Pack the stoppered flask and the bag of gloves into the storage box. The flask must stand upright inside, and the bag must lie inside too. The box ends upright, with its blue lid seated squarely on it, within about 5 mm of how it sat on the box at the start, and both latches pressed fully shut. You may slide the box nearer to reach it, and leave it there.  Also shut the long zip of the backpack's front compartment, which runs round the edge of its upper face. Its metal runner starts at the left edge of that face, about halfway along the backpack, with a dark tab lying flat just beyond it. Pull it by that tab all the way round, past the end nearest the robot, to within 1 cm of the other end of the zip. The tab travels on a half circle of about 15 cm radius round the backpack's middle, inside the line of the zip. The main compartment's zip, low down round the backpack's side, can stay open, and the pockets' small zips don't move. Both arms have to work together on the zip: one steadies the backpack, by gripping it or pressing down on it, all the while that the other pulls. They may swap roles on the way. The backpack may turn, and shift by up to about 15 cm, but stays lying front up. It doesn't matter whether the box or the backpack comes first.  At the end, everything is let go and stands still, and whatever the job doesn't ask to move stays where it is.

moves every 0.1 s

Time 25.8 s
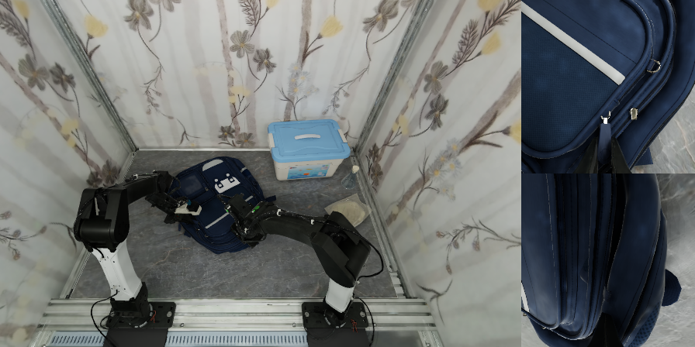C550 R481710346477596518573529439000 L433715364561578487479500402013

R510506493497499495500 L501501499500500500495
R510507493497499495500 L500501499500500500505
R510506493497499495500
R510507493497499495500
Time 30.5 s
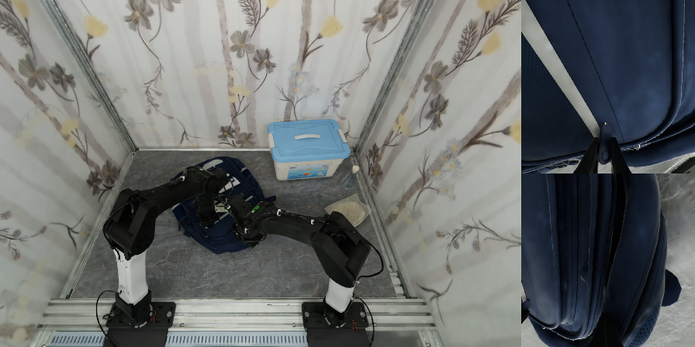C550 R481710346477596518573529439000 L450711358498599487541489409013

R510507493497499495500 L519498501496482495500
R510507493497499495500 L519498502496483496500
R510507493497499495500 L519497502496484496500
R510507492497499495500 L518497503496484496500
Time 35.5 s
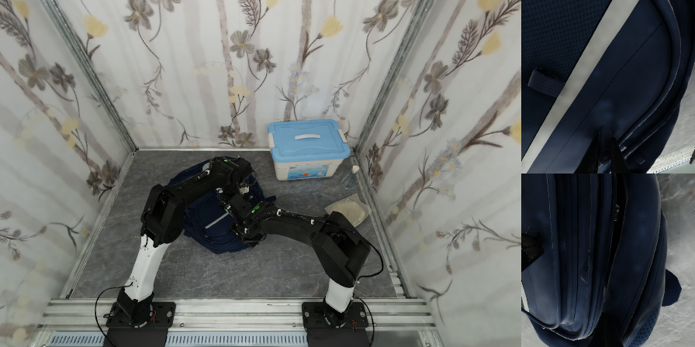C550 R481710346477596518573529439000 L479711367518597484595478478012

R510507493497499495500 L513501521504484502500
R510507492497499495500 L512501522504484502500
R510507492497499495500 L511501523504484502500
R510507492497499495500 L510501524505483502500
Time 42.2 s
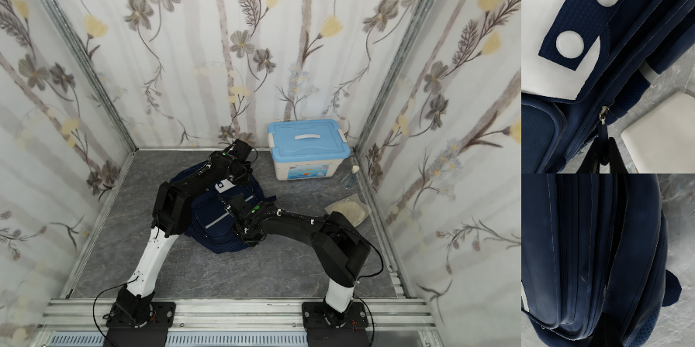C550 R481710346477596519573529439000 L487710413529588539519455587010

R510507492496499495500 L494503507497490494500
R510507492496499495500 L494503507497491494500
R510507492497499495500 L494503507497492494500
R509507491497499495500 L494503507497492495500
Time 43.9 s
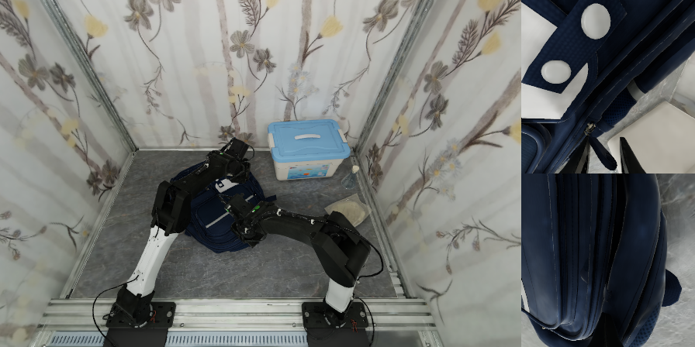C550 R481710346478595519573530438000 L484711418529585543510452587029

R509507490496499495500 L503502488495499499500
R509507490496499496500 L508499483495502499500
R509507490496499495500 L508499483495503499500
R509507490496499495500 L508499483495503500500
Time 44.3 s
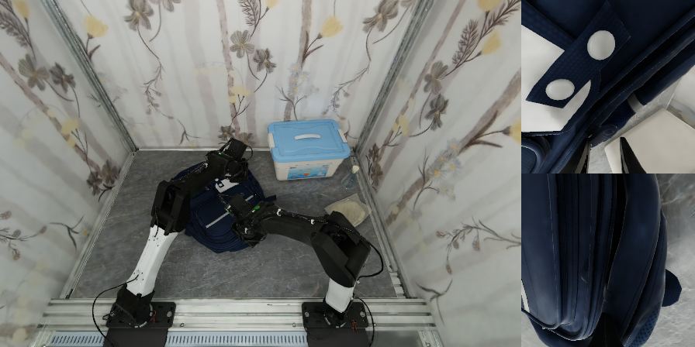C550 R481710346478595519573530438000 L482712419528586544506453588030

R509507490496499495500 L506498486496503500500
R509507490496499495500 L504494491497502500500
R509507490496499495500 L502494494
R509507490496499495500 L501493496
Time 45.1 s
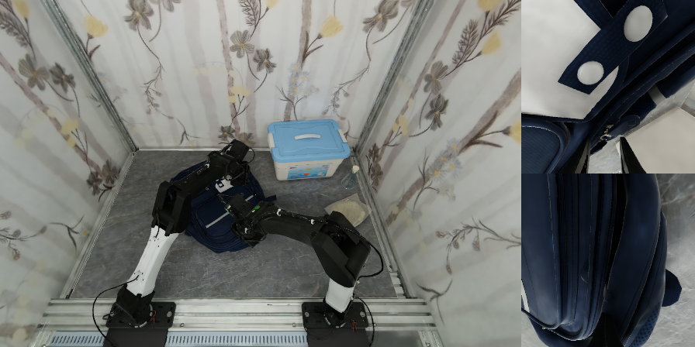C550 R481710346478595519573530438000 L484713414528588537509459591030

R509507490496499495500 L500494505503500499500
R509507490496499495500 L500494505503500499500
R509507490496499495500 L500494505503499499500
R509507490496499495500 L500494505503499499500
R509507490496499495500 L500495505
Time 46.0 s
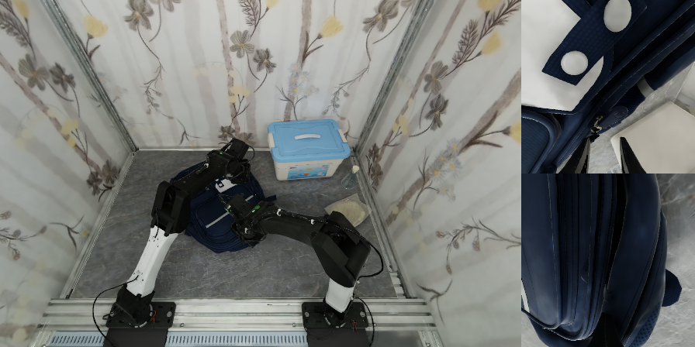C550 R481710346478595519573530438000 L485711416530587540508456589030

R509507490496499495500 L498504499
R509507490496499495500 L498504499
R509507490496499495500 L498503499
R509507490496499495500 L498502500
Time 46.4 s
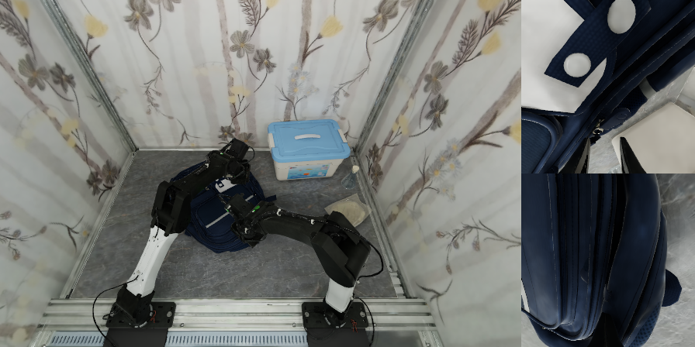C550 R481710346478595519573530438000 L485711415530587540508456590030

R509507490496499495500 L499501500
R509507490496499495500 L498501500
R509507490496499495500
R510500490496499495500 L497493497
R510493490496499495500 L496485494
R511479490496499495500 L492469490
R512465490496499496500 L489456487
R517454503502501499514 L479452480501504504500
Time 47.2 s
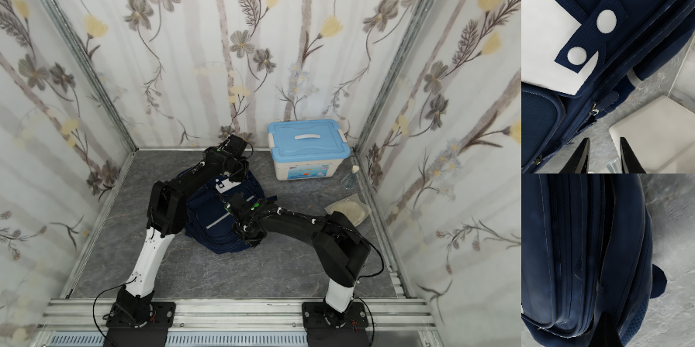C550 R484709344484598514575522437001 L483702413530586541508455589030

R519444516509502503507 L470454475502507508500
R519442531517504507507 L461469473502510513500
R518442543524505510500 L457483476503512516500
R512449544525504510500 L461496481502512516500
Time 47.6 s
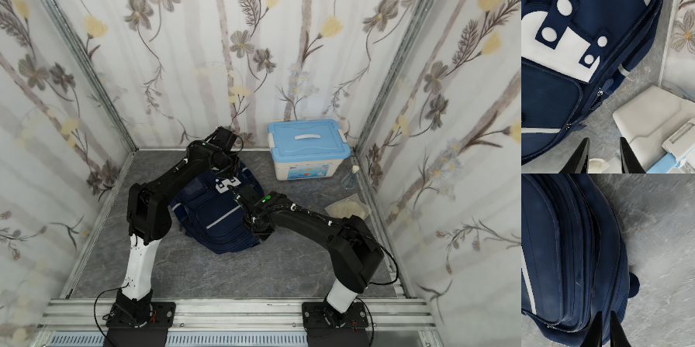C550 R492702347486597518572523435008 L474689406527586543517452586030

R513454545527504510506 L462500482502513517500
R513455547529504510506 L462498482504514518500
R510455546528504511500 L466495483504513516500
R510450549530505511506 L464491484505514516500
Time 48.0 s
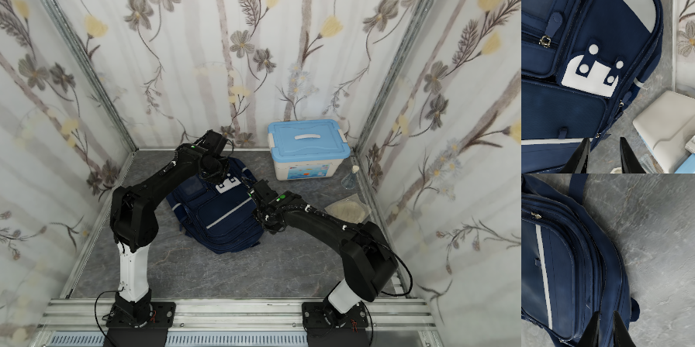C550 R501698357486593534567534435015 L462688399517589542535454582030

R509447552532505512506 L462490486506514516500
R509448549530505511500 L464495486505513515500
R510445549531505511506 L462496487506513516500
R510443550533505511506 L462495489506514516500
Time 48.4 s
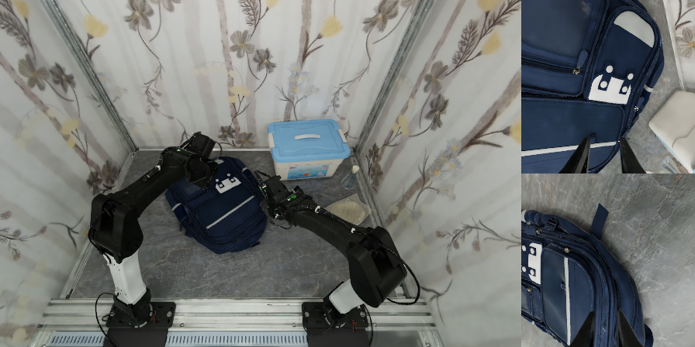C550 R507695366485586549562547437023 L450685393510589544550457575030

R511443548532505510500 L463496490506514515500
R512441549533505510506 L461496491506514515500
R512437550534505510506 L460498491507514516500
R513437548534505510500 L461499490506514516500
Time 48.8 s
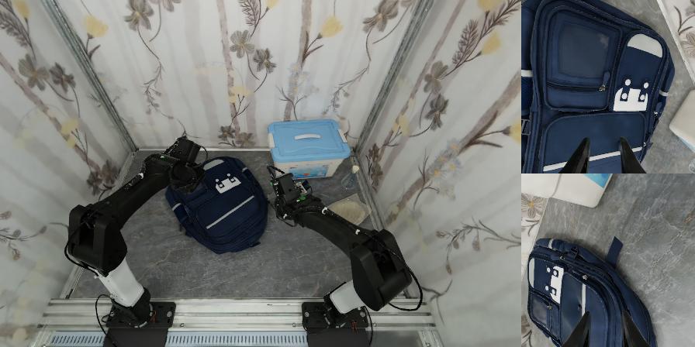C550 R514693376486577562557558441030 L437684387504588548563461567030

R514434548534505510506 L460499491506514516500
R507437539530504509506 L473499498505511511500
R508435539530504508500 L471500497505511512500
R509435539531504508500 L470502497505512512500
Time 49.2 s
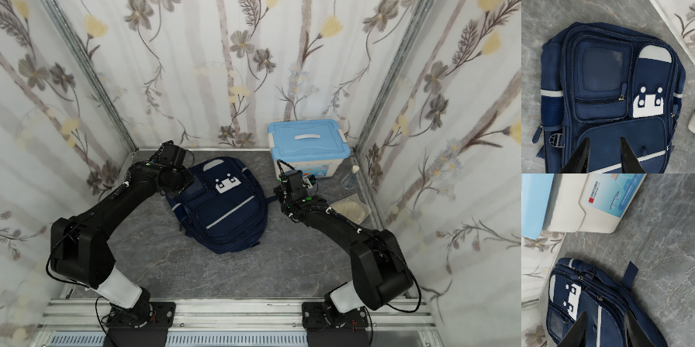C550 R518689383486568572553566447035 L428684384500586551572464560030

R515435543533505508507 L462503492505513514500
R519435546533506508507 L458501492506514515500
R518435546533506508500 L460499493507515516500
R517435546534506507506 L461499494507515516500
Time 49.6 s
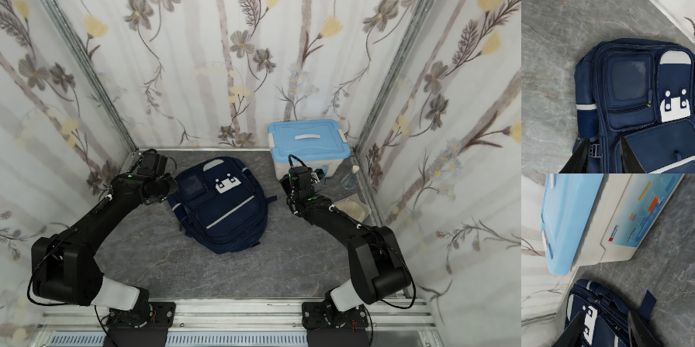C550 R525684394490554583546577456042 L413685378494583555582473551030

R517434544534505507506 L461500494507516516500
R518432543534505507500 L461500495506516516500
R512434532530503506500 L476499499505513511500
R503437521526501505500 L478499500505514511500
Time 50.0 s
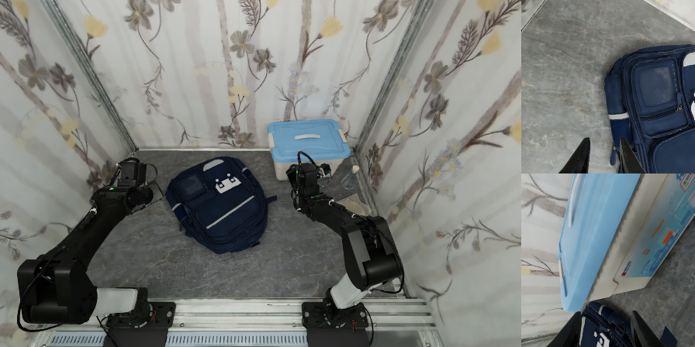C550 R532682403495542591541583464046 L400685374488579560589482542030

R497439513522499504500 L474500499505515511500
R497444510520499504500 L469501495505515512500
R497448508518499503500 L476499499504513510500
R497449508517499503500 L483497502505514509500
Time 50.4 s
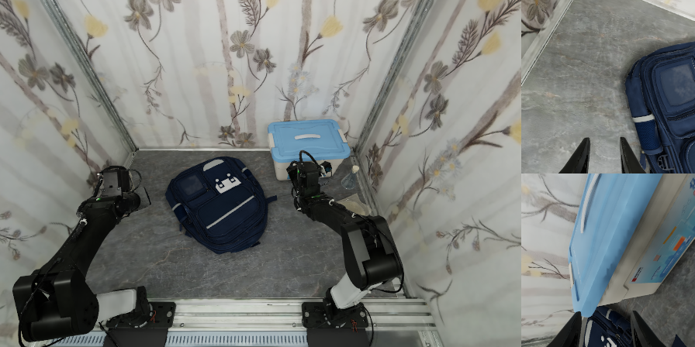C550 R532679405495537593541586468046 L389686370485576563593490535030

R497453507516499503500 L486498503504513508500
R498457505514499503500 L486500501504512507500
R498463504511499503500 L486498502504510507500
R499474503508499502500 L491498504504510506500
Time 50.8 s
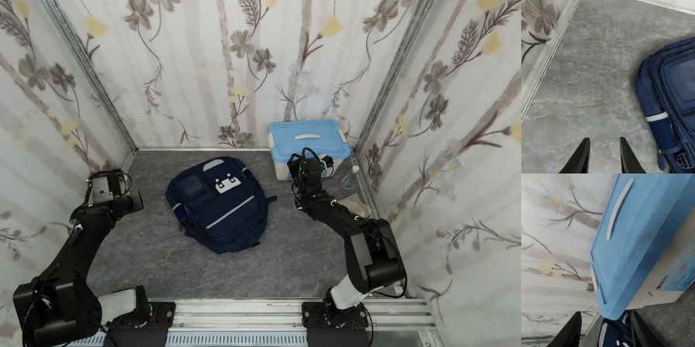C550 R531668406493526596539590479046 L384686368484574565596496528030

R499490502503500501500 L493498505504509505500
R499502500 L494498505503508504500
R500507499 L494498505503507503500
R501507500 L494498505503507503500
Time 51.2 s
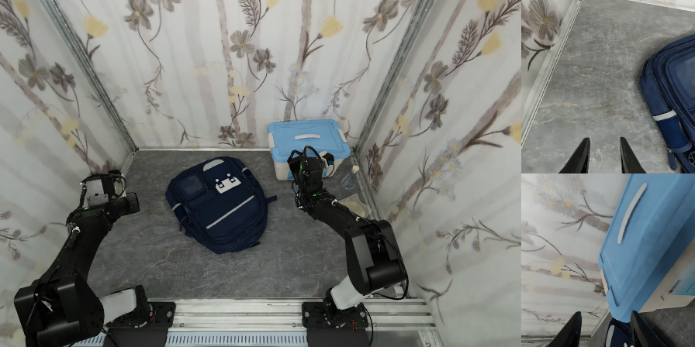C550 R531666407493523597539590482046 L381686368484573567597499524030

R501507500 L494498504503506503500
R501507500 L497498505503506502500
R501507500 L500498506503505501500
R501506500 L501498507502504501500
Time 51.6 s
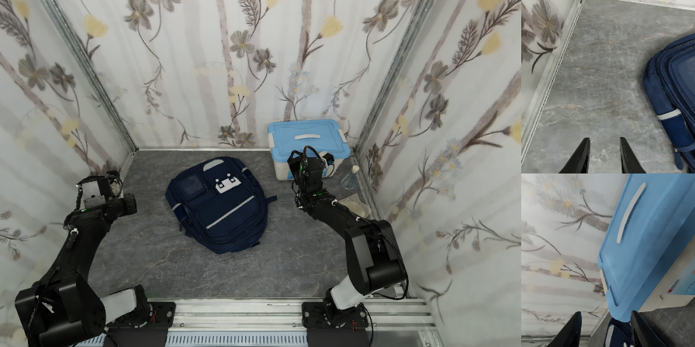C550 R531666407493523597539590481046 L380686367484572567598500522030

R501506500 L502499507502504500500
R501505500 L501499507502503500500
R500504500 L501499507502503500500
R500503500 L501499506502503500500
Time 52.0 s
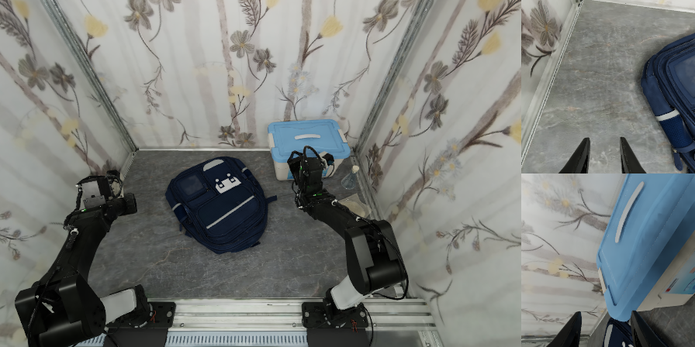C550 R531666406493524597539590481046 L380685368486571569598500520030

R500503500 L500501504
R501503500 L500502503
R501502500 L500503501
R501502500 L500503500
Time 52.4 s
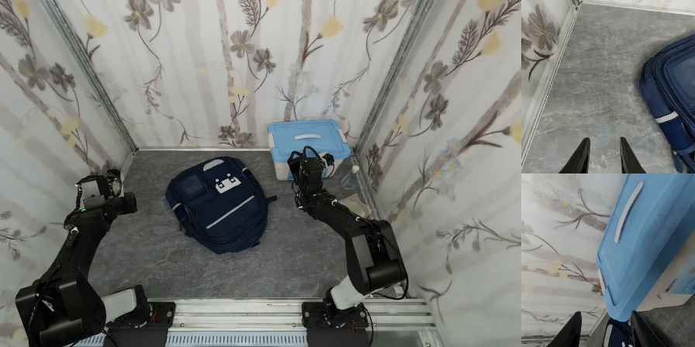C550 R531667406493524597539590480046 L380685369487570570598500519030

R500502500
hold
hold
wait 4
R499505501501500503500
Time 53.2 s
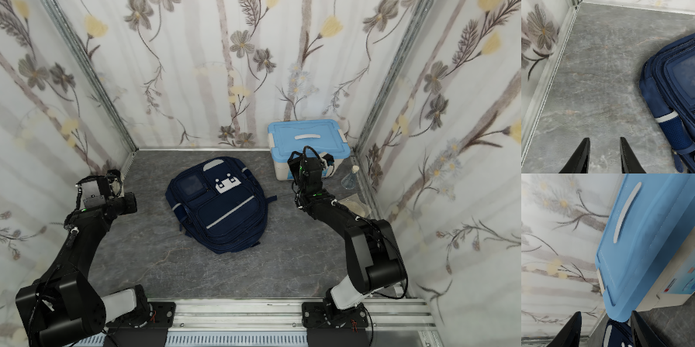C550 R531667407493525597538590480046 L380686369487571570598500519030

R498509502502501507500
R497517505503502513500
R495521506505502518500
R493520507507503522500
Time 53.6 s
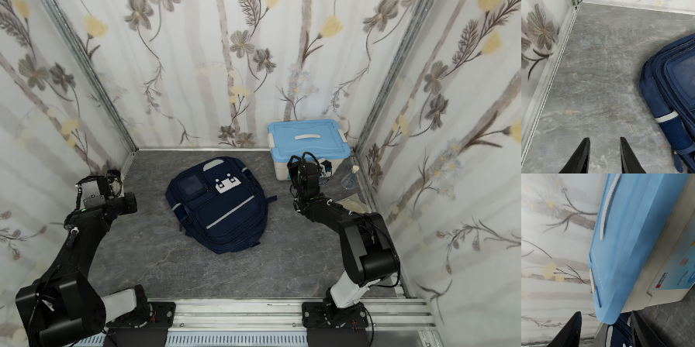C550 R531676408493525597528593478046 L380686369487571570598500519030

R492516508509503525500
R493502506509502520500
R493495509510502517500
R494490512510501514500
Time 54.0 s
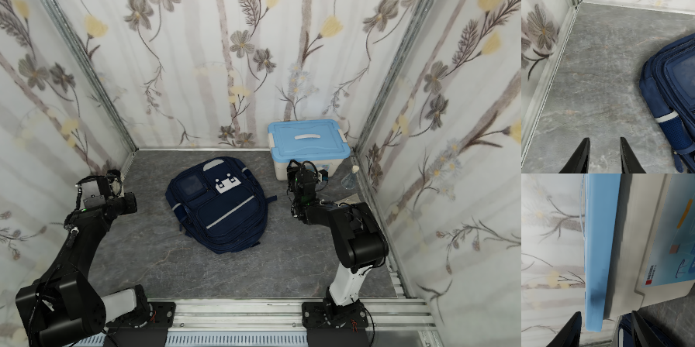C550 R530682410493520598511598480046 L380686369487571570598500519030

R493494514508501512500
R493494511506500509500
R494486512507500507500
R495481512507500505500
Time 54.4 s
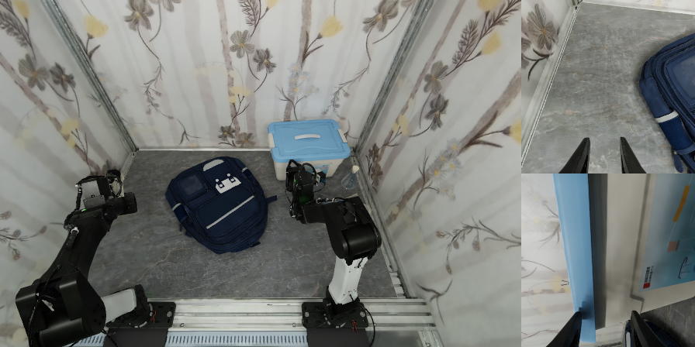C550 R530684413493518598503598482046 L380686369487571570598500519030

R495483513506500503500
R495488512505499502500
R496491512504499501500
R496492511503499501500
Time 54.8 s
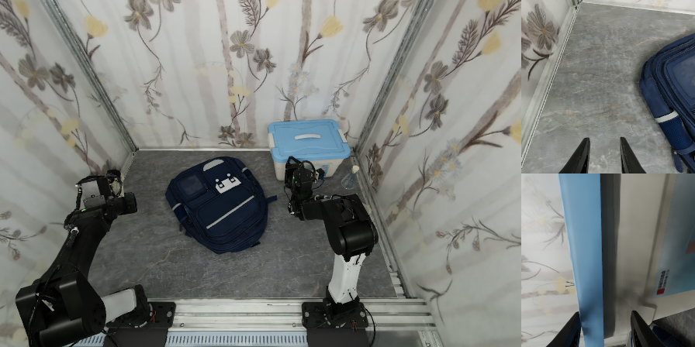C550 R529683416493516598502599484046 L380686369487571570598500519030

R497491508503499501500
R498490506503499501500
R498492504502499501494
R498493504502499501494
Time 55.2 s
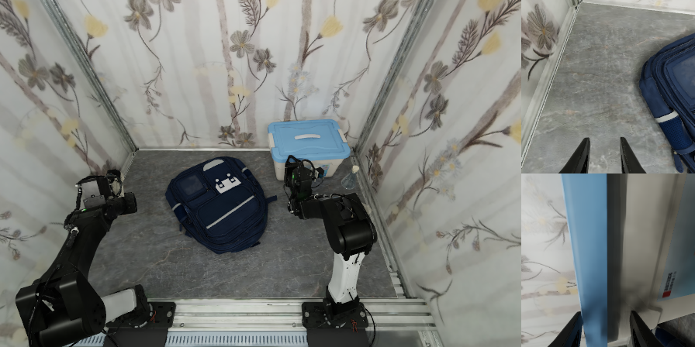C550 R529683417493515599501599485045 L380686369487571570598500519030

R498493503502499500488
R498494503502499500488
R498495503502499500488
R498497502501499500488
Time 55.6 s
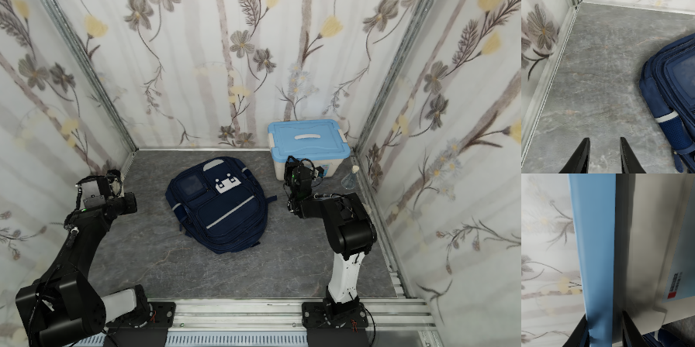C550 R529682418493514599501599486028 L380686369487571570598500519030

R498497501501499500488
R498499500501499500488
R499501500500499500489
R500502500499500499490
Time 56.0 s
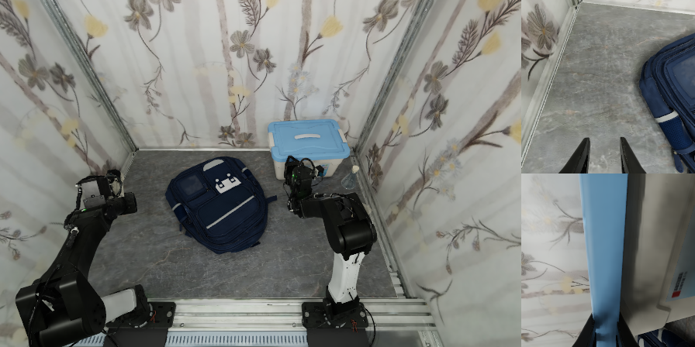C550 R528680418492513599500599487018 L380686369487571570598500519030

R500502500499500499494
R500502499500500499494
R500502500500500499494
R500502500500500499504
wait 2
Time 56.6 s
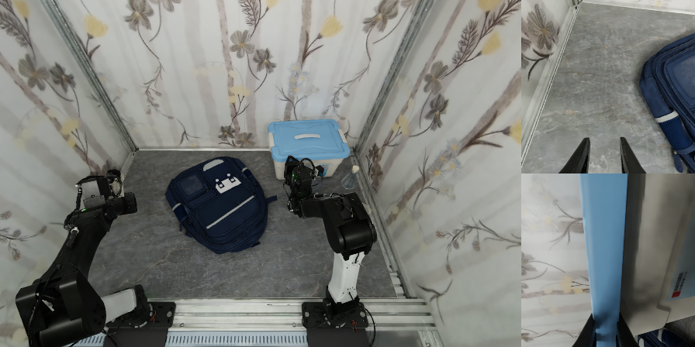C550 R528680418492512599500599488018 L380686369487571570598500519030

hold
hold
hold
hold
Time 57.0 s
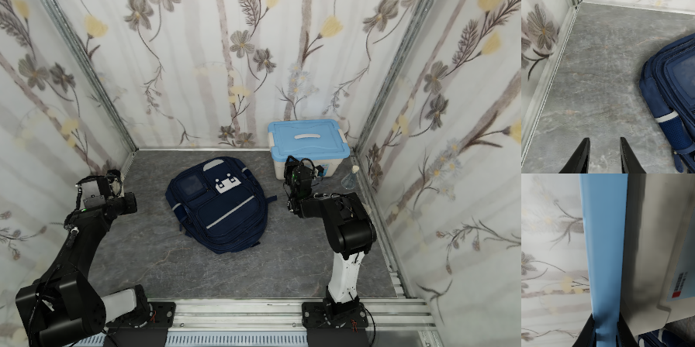C550 R528680418492512599500599488018 L380686369487571570598500519030

hold
R500502499
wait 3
R502502492499496500500
R502502485499493500500
R502502472499486500500
R503501461498480500500
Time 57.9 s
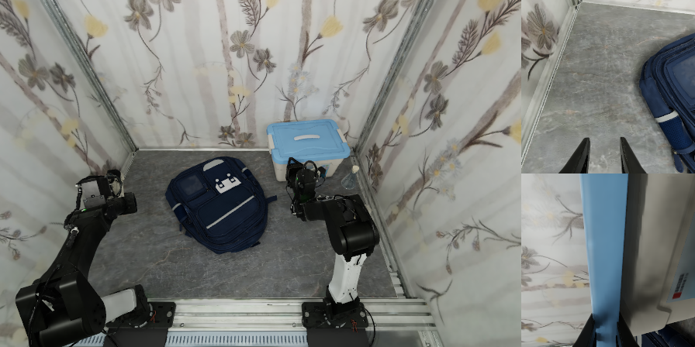C550 R529680414485511598501599489017 L380686369487571570598500519030

R503501455497476500500
R501501453497474500500
R500501451498472500500
R498501449498470500500
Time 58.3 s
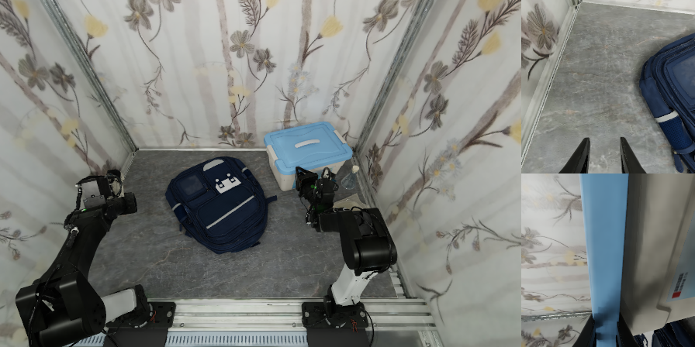C550 R534680403469512594504599489017 L380686369487571570598500519030

R497501447498469500500
R497500446498468501500
R492500458498474501500
R492500460498475501500
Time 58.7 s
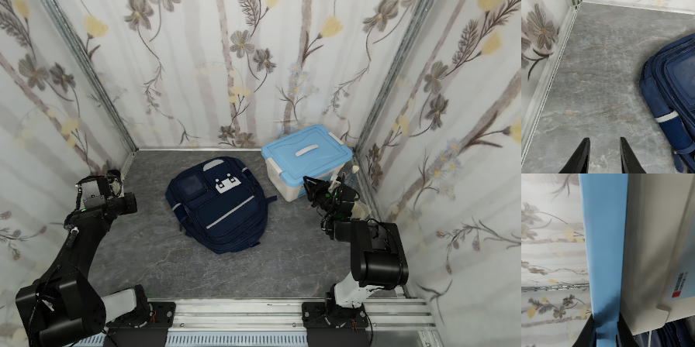C550 R540680391450512586506599489017 L380686369487571570598500519030

R493499462498476501500
R494499459498476501500
R490499465499479501500
R489499468499481502500
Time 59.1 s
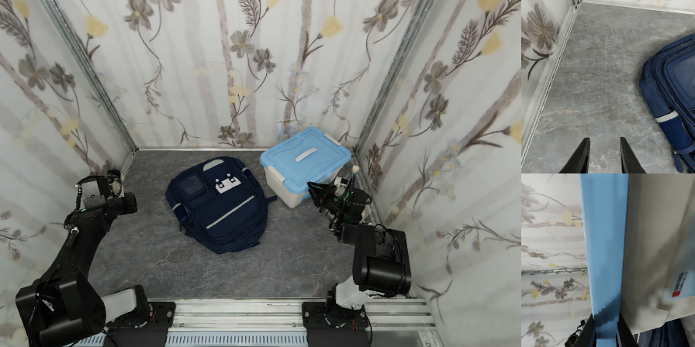C550 R543680383438512577507599490017 L380686369487571570598500519030

R490498471499483502500
R491498471499484502500
R491498472499485502500
R491498474499486502500
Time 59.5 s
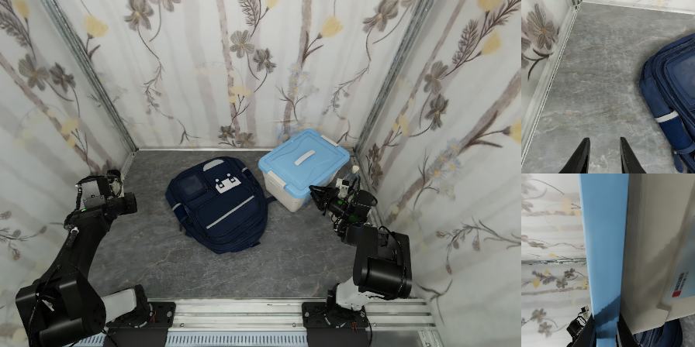C550 R543680379432512572508599491017 L380686369487571570598500519030

R492498476499486502500
R492498476498487502500
R492498477498487502500
R492498479498489502500
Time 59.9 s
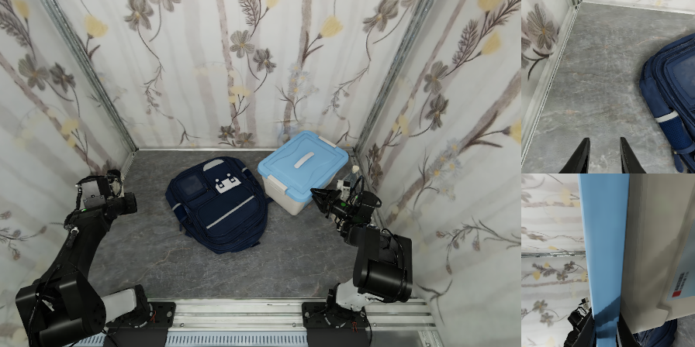C550 R544680376428512568508599491017 L380686369487571570598500519030

R491498483499490502500
R491497486499492502500
R490497487499493502500
R491498488498493502500
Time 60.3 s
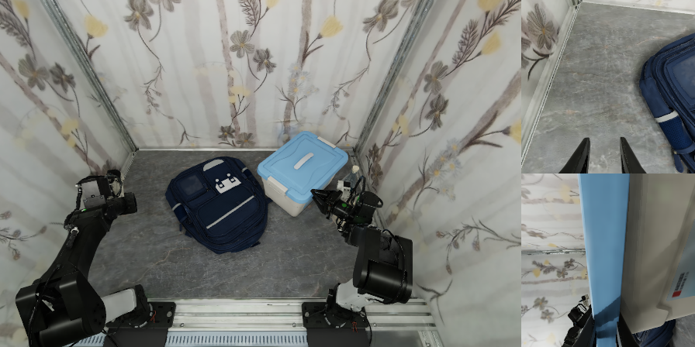C550 R544680375427512567509599491017 L380686369487571570598500519030

R490497488498493502500
R491497488499493502500
R492498490499494502500
R493498493499495502500
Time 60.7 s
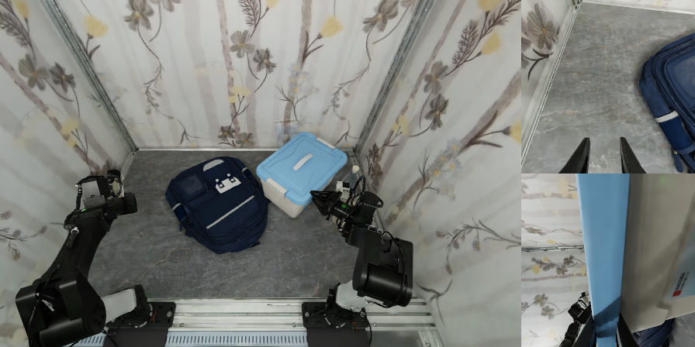C550 R543680374425513565509599491017 L380686369487571570598500519030

R494498494499496502500
R495498495499497502500
R496498497
R498498499
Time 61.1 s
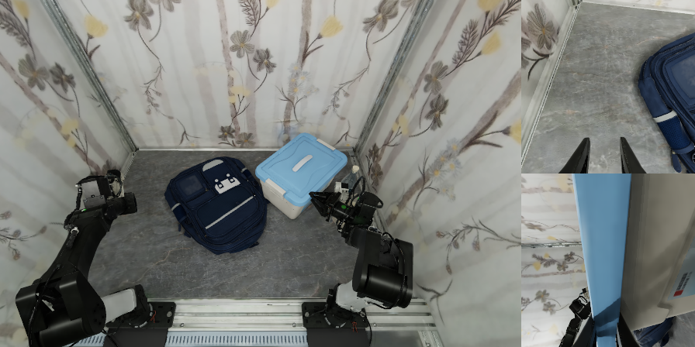C550 R542680372423512562508599491017 L380686369487571570598500519030

R499498500
R499498501
R500498502
R500498502
R500498502
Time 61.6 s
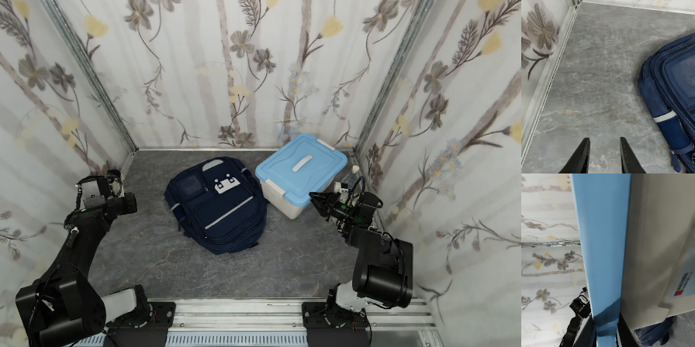C550 R542680372422512562508599491017 L380686369487571570598500519030

R500498502
R501499502
R501499502
R501499502
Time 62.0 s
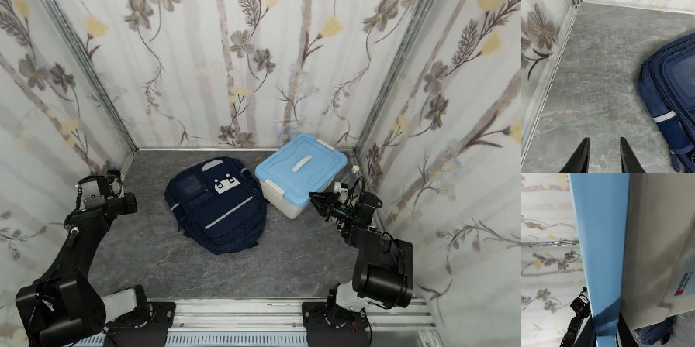C550 R542680372422512561507599491017 L380686369487571570598500519030

R502499502
R502499502
R502499502
R502499502501501500523
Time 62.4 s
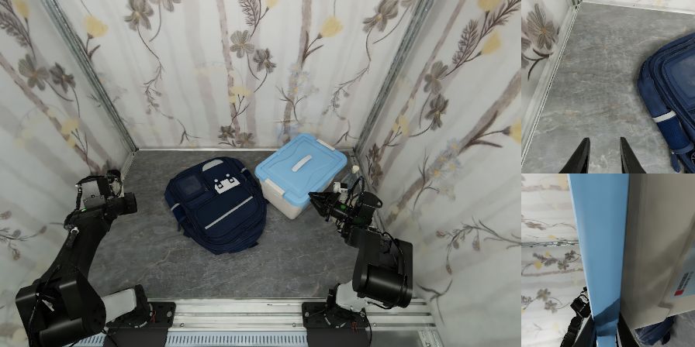C550 R541680371422511561507599490021 L380686369487571570598500519030

R502499502501501499523
R503500503502502498514
R507501506503505497500
R507501506503505496500
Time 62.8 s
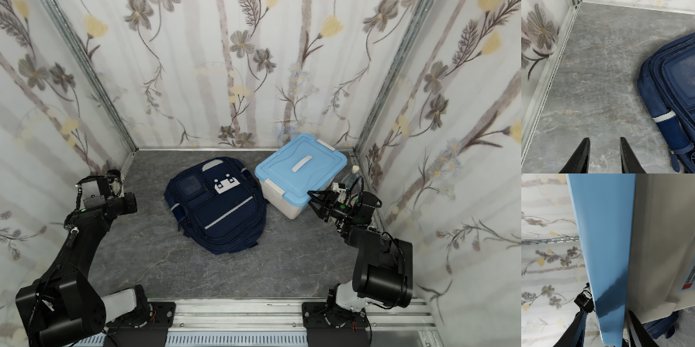C550 R540679370419511558505599489039 L380686369487571570598500519030

R507501506503505496500
R506502506502504497500
R505501504501503498500
R503500503
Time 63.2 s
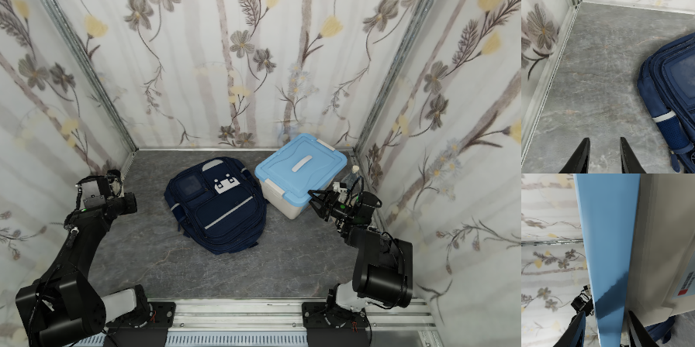C550 R541680371421511561507599491039 L380686369487571570598500519030

R502500502
hold
hold
hold
